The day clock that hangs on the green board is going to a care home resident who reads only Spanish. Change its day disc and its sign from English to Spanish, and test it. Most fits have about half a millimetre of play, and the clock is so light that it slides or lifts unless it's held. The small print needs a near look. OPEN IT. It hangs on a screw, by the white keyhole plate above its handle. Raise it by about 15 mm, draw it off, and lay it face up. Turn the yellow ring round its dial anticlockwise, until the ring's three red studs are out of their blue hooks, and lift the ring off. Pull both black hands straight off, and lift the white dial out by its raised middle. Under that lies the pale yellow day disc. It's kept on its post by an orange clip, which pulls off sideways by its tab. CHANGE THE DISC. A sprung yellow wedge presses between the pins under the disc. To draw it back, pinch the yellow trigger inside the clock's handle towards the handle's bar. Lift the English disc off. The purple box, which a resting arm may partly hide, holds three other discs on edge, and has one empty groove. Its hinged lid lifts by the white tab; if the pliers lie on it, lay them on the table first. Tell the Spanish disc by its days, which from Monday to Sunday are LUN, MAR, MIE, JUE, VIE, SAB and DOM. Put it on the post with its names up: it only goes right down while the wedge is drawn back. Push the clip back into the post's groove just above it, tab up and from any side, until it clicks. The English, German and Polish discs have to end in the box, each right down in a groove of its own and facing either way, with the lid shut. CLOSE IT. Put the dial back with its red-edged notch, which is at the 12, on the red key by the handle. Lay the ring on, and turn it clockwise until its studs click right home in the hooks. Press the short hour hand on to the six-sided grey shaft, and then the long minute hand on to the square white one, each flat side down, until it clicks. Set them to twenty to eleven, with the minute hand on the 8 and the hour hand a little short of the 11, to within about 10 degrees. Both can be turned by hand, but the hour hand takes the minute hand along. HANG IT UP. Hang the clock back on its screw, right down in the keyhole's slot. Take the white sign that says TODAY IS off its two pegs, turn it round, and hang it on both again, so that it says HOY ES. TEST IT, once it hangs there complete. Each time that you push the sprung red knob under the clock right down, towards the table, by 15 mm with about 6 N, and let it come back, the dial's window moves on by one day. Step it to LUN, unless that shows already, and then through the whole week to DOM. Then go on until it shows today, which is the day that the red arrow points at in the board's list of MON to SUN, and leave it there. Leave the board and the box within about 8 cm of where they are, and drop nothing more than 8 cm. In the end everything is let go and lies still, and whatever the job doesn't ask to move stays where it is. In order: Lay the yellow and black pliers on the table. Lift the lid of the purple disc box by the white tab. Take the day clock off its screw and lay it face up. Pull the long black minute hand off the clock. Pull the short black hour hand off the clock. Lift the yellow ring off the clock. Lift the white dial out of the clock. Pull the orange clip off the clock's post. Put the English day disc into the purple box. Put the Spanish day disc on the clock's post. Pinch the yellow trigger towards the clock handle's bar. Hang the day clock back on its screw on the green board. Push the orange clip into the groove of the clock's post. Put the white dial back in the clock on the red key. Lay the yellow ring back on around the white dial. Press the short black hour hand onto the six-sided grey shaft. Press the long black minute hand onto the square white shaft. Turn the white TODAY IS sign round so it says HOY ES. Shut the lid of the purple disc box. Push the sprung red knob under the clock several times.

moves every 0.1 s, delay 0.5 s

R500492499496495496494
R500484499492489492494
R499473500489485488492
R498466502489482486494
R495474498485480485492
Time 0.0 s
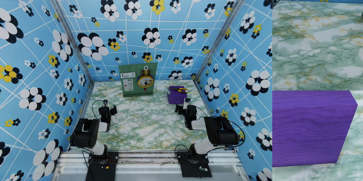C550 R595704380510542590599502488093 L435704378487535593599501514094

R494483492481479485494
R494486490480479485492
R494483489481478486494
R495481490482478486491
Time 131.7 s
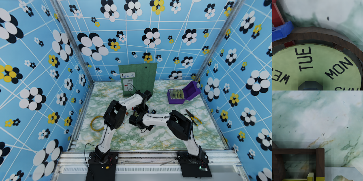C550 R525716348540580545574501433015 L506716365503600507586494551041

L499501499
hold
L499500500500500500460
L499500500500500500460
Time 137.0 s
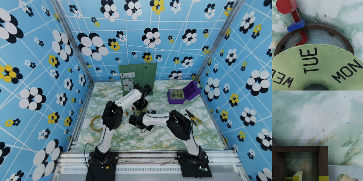C550 R525717348539581543574500432045 L505700366502600507586495551026

R499452486505492502500 L503488504503503493490
R511445489508488505500 L506485503505503490490
R516451495508489505500 L506485503505503490490
R515449501511486508494 L512479501508504485490
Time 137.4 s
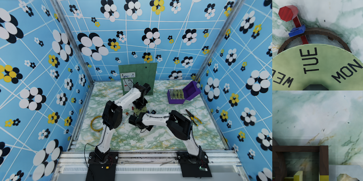C550 R525717348540581543574500432045 L504699367502600507586495551026

R514452504513482508494 L517475501511505481490
R515460504512484506500 L517477501510505482490
R513453507514482508500 L522474503512506479490
R513451509516481509500 L526474504514507477490
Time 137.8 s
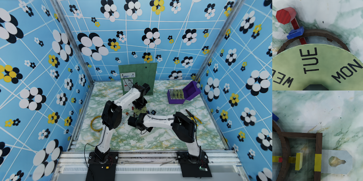C550 R524708343535582545577502436045 L503700368504600507587493549026

R513458508514484507500 L522478502512507480490
R514453509515484508494 L525473504513507478490
R514452510516483509494 L529470505515508476490
R514459507514485507500 L526473504513507479490
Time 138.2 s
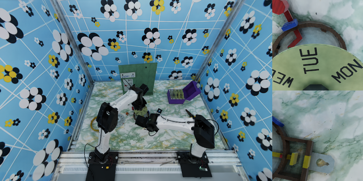C550 R529698341521582553584512448040 L505697366515598513587481545026

R513455506514484509500 L528470504514508478490
R512454505514482509500 L531467504516509476490
R511462503512484508500 L527470503515508478490
R511456503513481510494 L529466502516509476490
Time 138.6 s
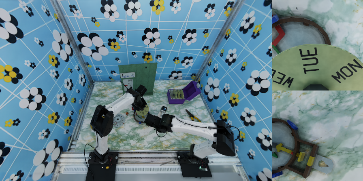C550 R534688340505579561590522464036 L508695364529594519585465540026

R508456503513480510494 L532462504517509474490
R506464503512483509500 L528464504516509477490
R496469507513480510500 L530461503517509475490
R489478513514477511500 L532458503519510473490
